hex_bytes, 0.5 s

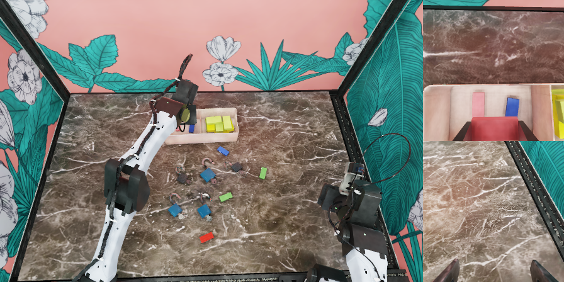R 378 783 279, 20 67 72, 96 0 -27, 68. L -101 832 578, -3 85 53, 100 0 7, 42. Camera 920, 0 87 49, 100 0 0

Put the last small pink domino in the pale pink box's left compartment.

8008008008008008003F27367DE97E8247C2813ABD
